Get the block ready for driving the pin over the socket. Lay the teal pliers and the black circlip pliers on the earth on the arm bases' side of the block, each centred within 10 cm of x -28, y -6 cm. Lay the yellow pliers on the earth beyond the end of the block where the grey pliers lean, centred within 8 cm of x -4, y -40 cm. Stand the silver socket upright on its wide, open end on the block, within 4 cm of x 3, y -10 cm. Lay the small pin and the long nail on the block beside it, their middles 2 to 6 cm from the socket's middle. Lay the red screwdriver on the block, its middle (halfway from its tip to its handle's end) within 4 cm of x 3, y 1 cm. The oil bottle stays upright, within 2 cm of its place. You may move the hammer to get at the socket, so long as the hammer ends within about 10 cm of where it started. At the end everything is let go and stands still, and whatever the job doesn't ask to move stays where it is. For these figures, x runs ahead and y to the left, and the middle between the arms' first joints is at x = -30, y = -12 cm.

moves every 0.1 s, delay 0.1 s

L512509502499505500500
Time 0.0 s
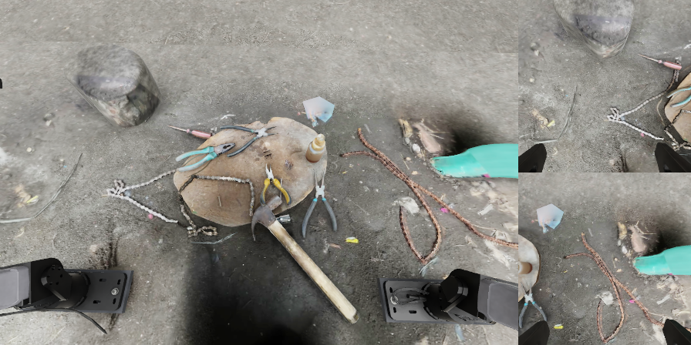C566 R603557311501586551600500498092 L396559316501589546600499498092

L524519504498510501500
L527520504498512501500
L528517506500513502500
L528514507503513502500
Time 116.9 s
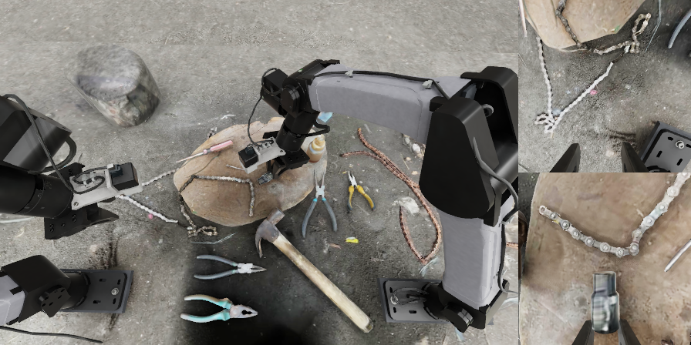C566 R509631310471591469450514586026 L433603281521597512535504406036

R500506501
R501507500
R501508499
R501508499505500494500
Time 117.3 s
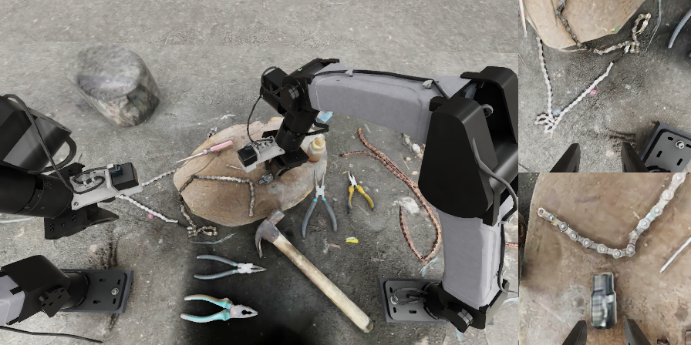C566 R509631310471590469450514586032 L433603281521597512535504406036

R500505499511500489500
R501503501517500485500
R499502501521500483500
R499499504524501483500
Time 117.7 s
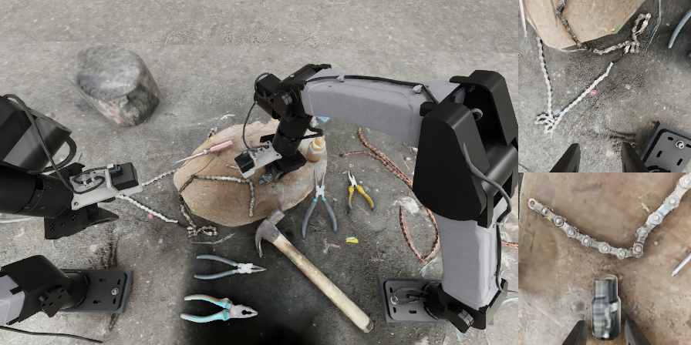C566 R509633309480594473450514586032 L433603281521597512535504406036

R501498507525502483500
R503497508526503483500
R503496509527503483500
R502496509527503484500
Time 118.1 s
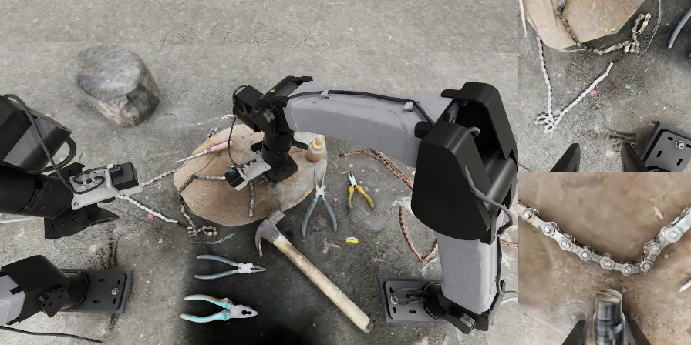C566 R508634308496599490450507586032 L433603281521597512535504406036

R502495509527503484500
R502494510527503484500
R503494511528503484500
R501494511523503487500
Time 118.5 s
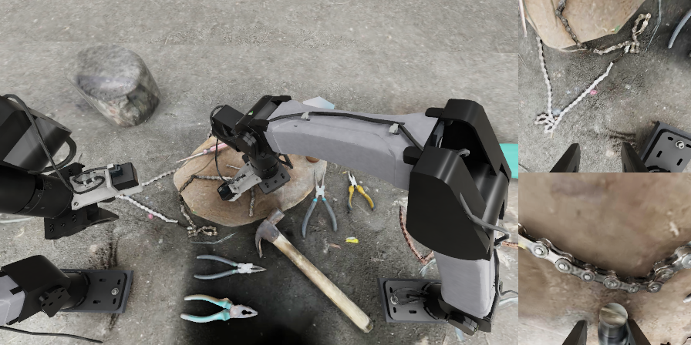C566 R507634307511599509449498586032 L433603281521597512535504406036

R499496509518504491500
R498497508514504493500
R498496506512503494500
R497496504511503495500
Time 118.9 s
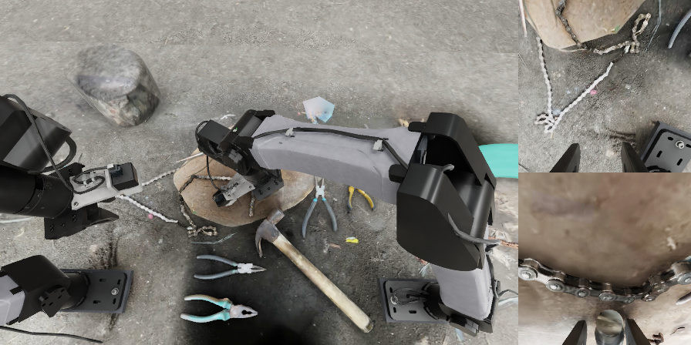C566 R505634307519596520449492586032 L433603281521597512535504406036

R497496503510502495500
R499496504509502496500
R501496505508502497500
R502496506507502497500
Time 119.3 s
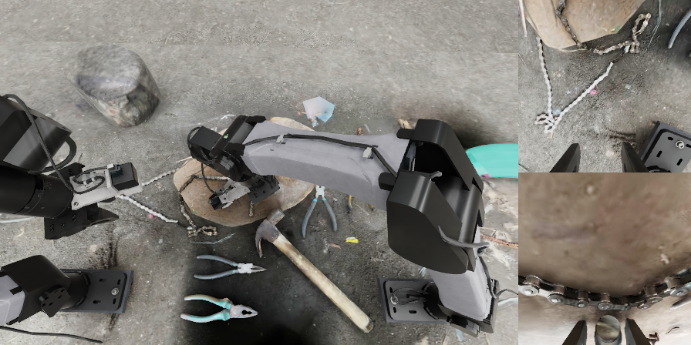C566 R504634306521595523449490586032 L433603281521597512535504406036

R502496506507502497500
R502496506507501497500
R502497506507501498500
R501497505506501498500
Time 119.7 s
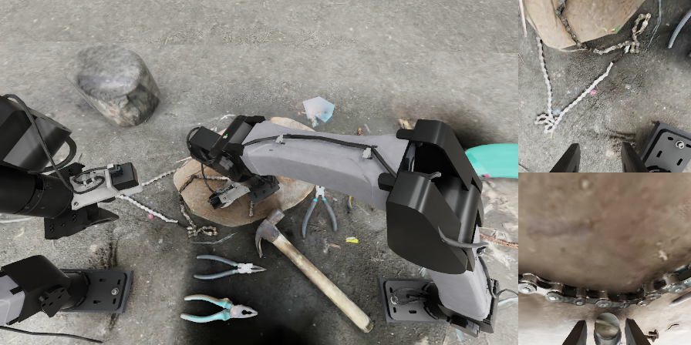C566 R504633307522594525450489586032 L433603281521597512535504406036

R501498504504501499500
R500499503
R500500502
hold
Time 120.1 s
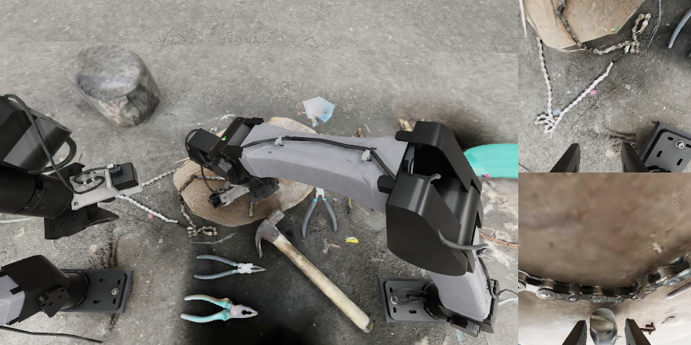C566 R504633308524593528451487586032 L433603281521597512535504406036

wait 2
R497501498
R495501496
R494501495
R494500495
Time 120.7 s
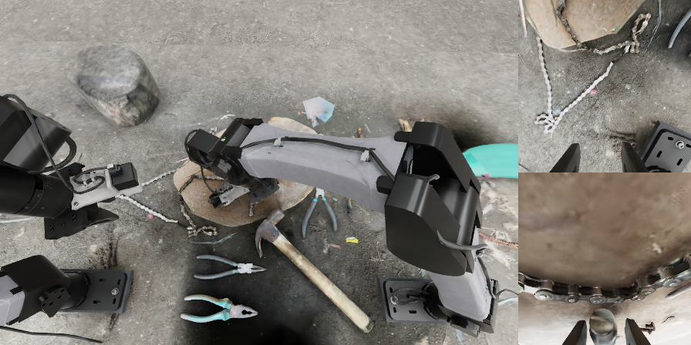C566 R504633307524593529451486586032 L433603281521597512535504406036

R496499496
R498499498
R499499499499500500468
R500499499499500499468
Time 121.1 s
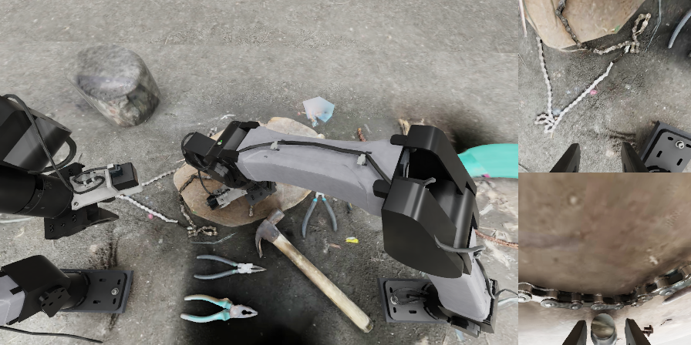C566 R503633307523593529451486586027 L433603281521597512535504406036

R500499498499500499480
R500499498500500500480
R500499498500500500480
R500493499500499501490
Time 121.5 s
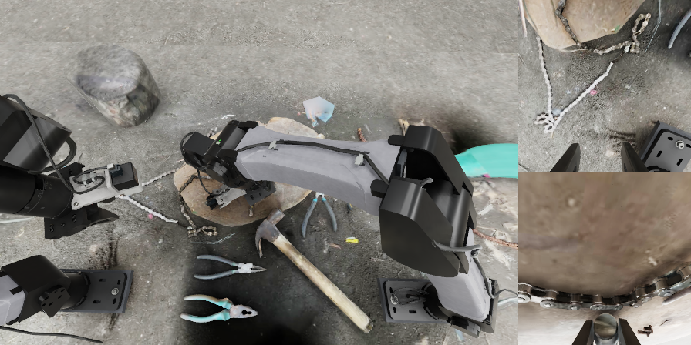C566 R503633307524593529451486586021 L433603281521597512535504406036

R500487499501500503490
R500472500503500506490
R500458500504500509490
R500457499503504515490
R498460500502508521490
R497471500500511525490
R492479503499513529490
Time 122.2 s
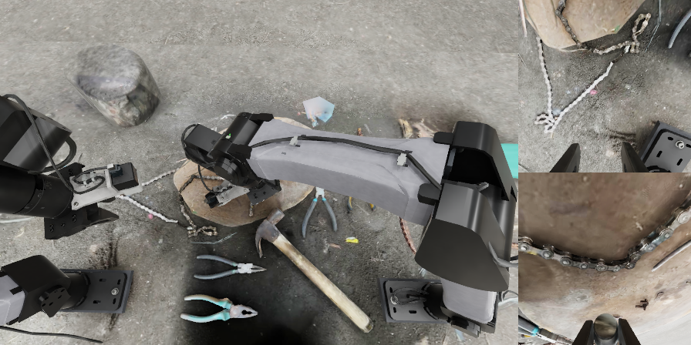C566 R504625304517594529454481587021 L433603281521597512535504406036

R490482507499515531490
R487479510500516533490
R483476511501516534490
R481474511501515535490
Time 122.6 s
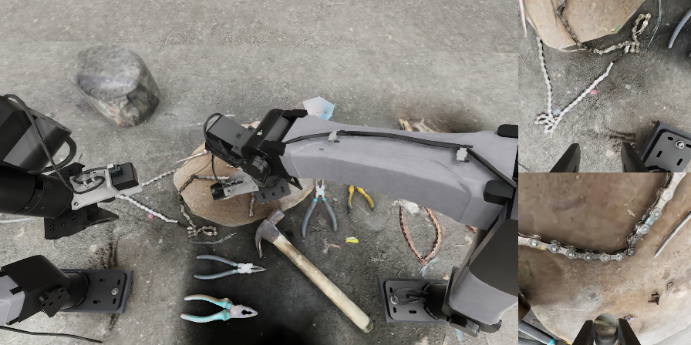C566 R506624303503597525470477593021 L433603281521597512535504406036

R479474513501515535490
R479474515501515535490
R478474517502516536490
R478474517502516536490
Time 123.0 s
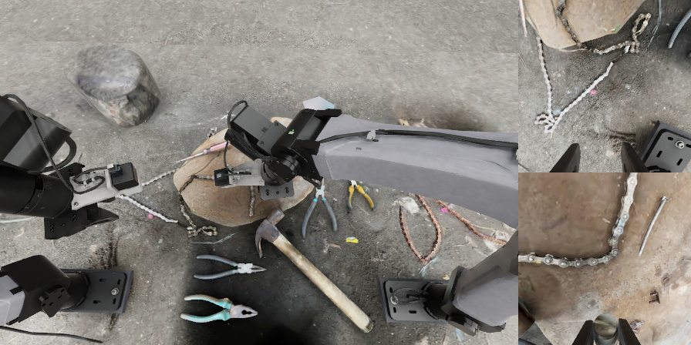C566 R505623304486596524490475596021 L433603281521597512535504406036

R477472518502516536490
R475470520503516536490
R474469522504516536490
R475468522504517536490
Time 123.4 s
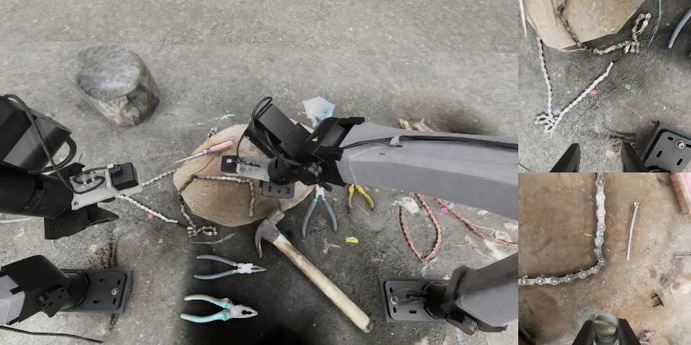C566 R504623305470592525512477597021 L433603281521597512535504406036

R475466523504517537490
R476464524505518537490
R476462525507519536490
R476460526508519536490
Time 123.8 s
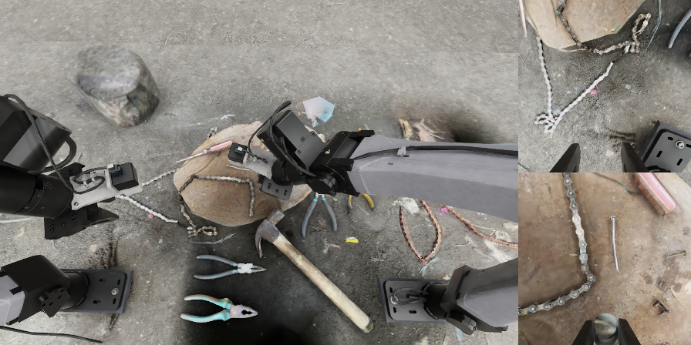C566 R502625308458585530533484593021 L433603281521597512535504406036

R476459527509520536490
R477458528511521535490
R478456529513522534490
R480456529514523533490
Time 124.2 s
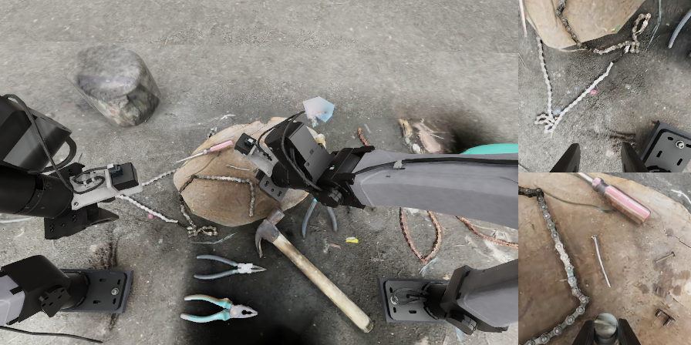C566 R500625311448576540553492585021 L433603281521597512535504406036

R481458528516523531490
R482462526517523530490
R484467525518523528490
R487472525518524526490
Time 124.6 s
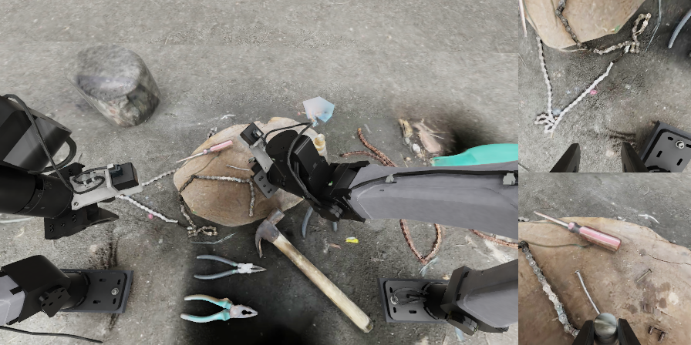C566 R496622315446562557570497571021 L433603281521597512535504406036

R490472524520525525490
R491469524522525525490
R493473525520521522490
R495476525517517518490
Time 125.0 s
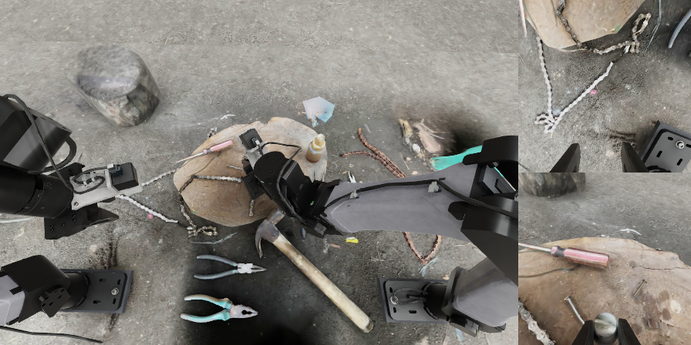C566 R493624319452549573583497556021 L433603281521597512535504406036

R495476525514513516490
R492469522513509516490
R492473516510506513490
R494476512509504512490
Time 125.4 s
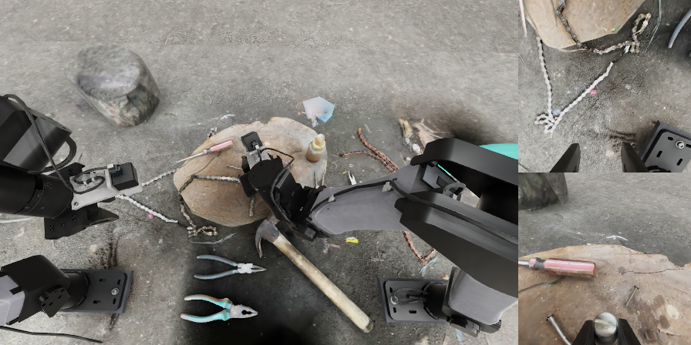C566 R493627323459542581588497547021 L433603281521597512535504406036

R494479511508503511490
R494481510507503510490
R495484509506503508490
R496487508505502507490
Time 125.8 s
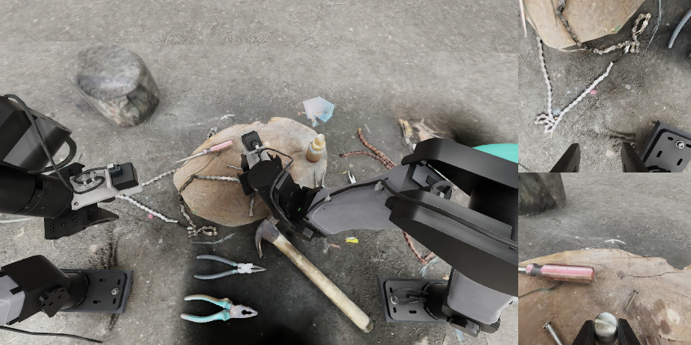C566 R493627324459540582589497545021 L433603281521597512535504406036

R496488507505502507490
R496488506505502507490
R497488506505501506490
R497488505505501506490
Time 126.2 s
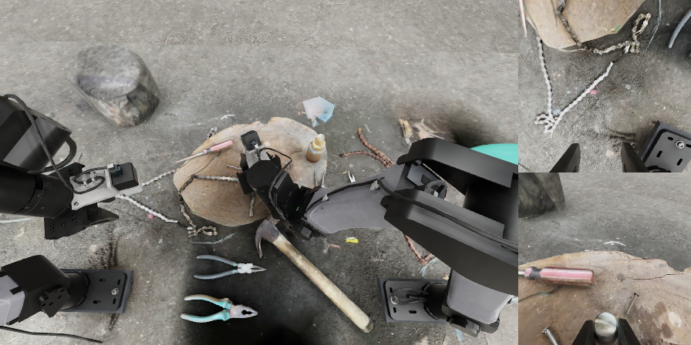C566 R493627324460539583589498545021 L433603281521597512535504406036

R498488505504501506490
R498488505504501506490
R498488504504501505490
R498488504504501505490
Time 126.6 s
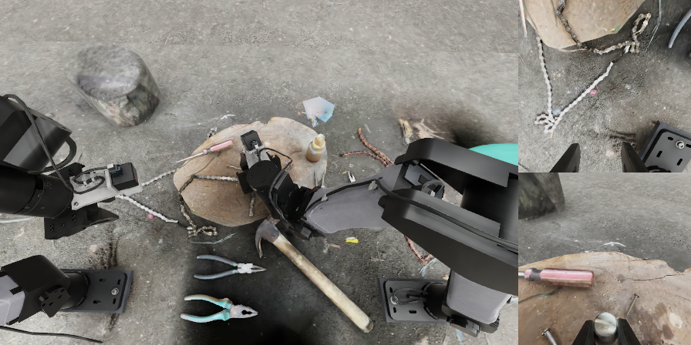C566 R492627325460538583590498544021 L433603281521597512535504406036

R498488504504501505490
R498488504503501505490
R499490503503501504490
R500493502
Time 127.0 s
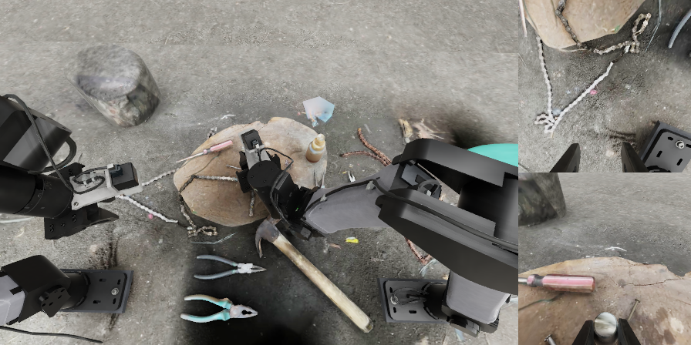C566 R492625325459535584590500544021 L433603281521597512535504406036

R500495501
R501498500
hold
hold
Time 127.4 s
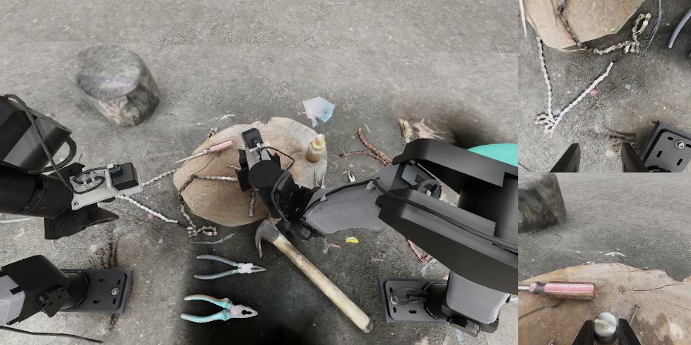C566 R492624326459533585590501543021 L433603281521597512535504406036

hold
R501505499499499498490
R501509499
R501512499498499497490
R500515499498499496490
R500516498498499496490
R499515498498499497490
R499511499498499497490
R499507500
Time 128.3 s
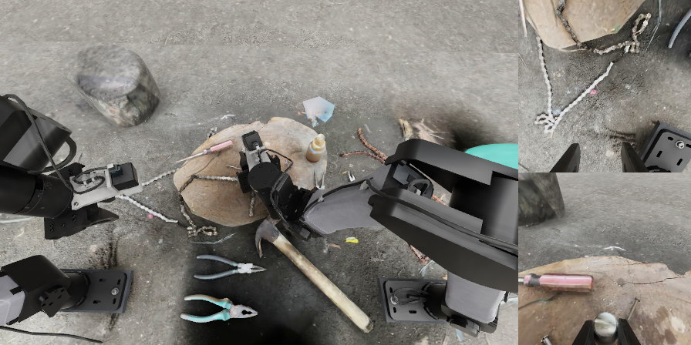C566 R492627325459535584590500543021 L433603281521597512535504406036

R499507500499499498525
R499507499499499498525
R498507499499499498520
R498507499
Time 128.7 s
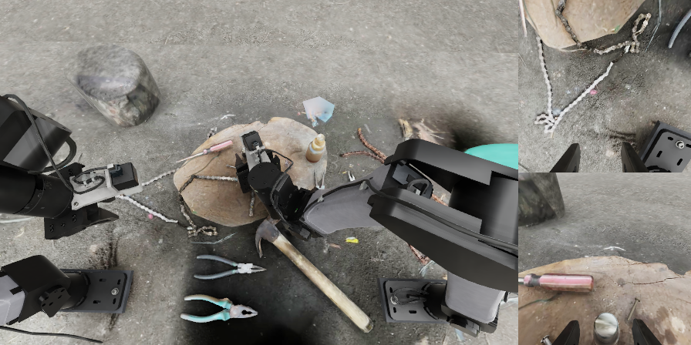C566 R492627325459535584590500543044 L433603281521597512535504406036

R499506500
R499504500
R501489494
R504477488
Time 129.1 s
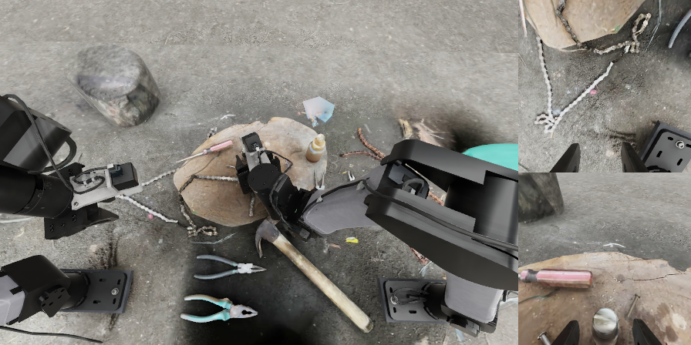C566 R492628325460536584590499543044 L433603281521597512535504406036

R511461476
R517446465
R521440456
R526446452
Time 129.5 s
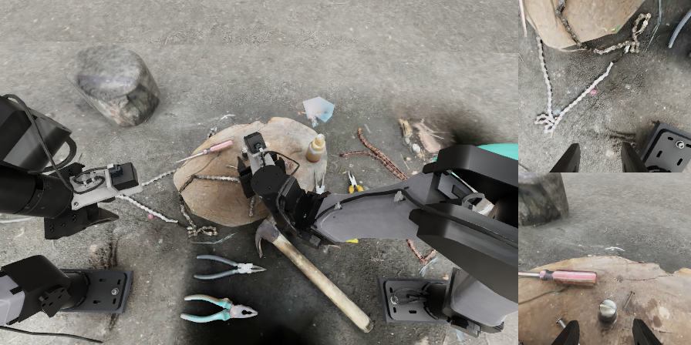C566 R494618319458535584589499545044 L433603281521597512535504406036

R532459451498503498500
R535466451497503497500
R529482468497504496500
R523496484497504496500
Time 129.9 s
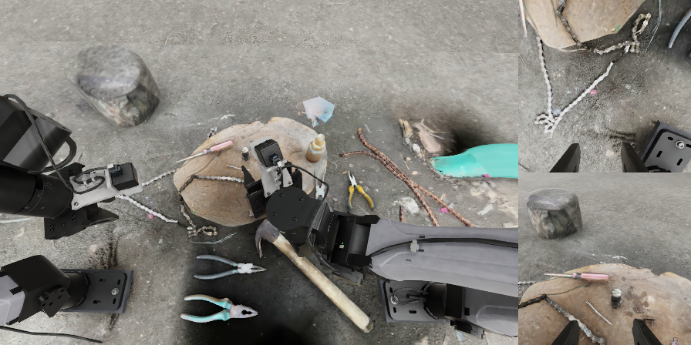C566 R499600304455532583588501547044 L433603281521597512535504406036

R518509495497505495500
R515511497497504495500
R513508497498503497500
R512506497498502498500
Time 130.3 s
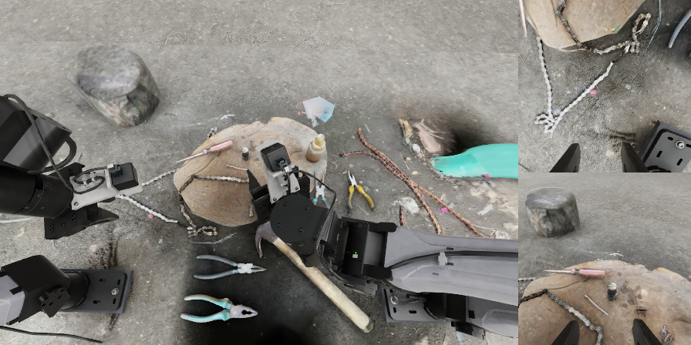C566 R501599302458534584589499545044 L433603281521597512535504406036

R509503497
R505498498
R502494499
R500495499
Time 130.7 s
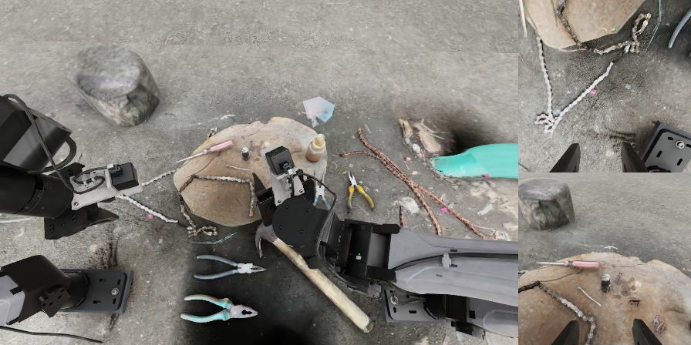C566 R504601301460537584590498544044 L433603281521597512535504406036

hold
hold
hold
hold
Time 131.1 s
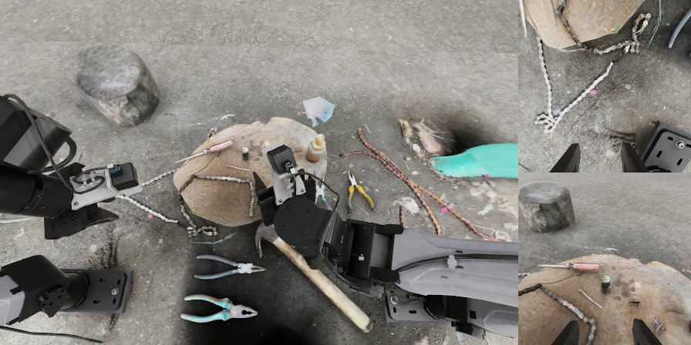C566 R504600301460536584590499544044 L433603281521597512535504406036

hold
hold
hold
hold
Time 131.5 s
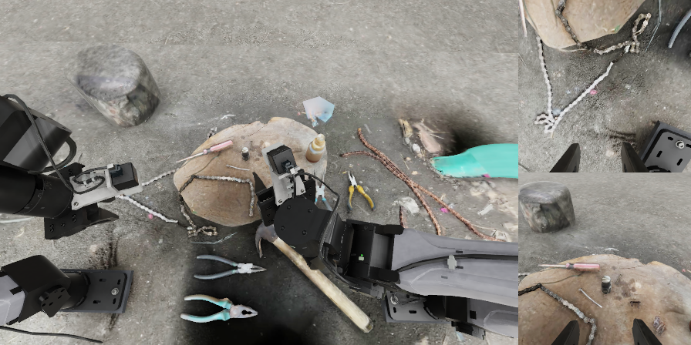C566 R504600301460536584590499544044 L433603281521597512535504406036

hold
hold
hold
hold
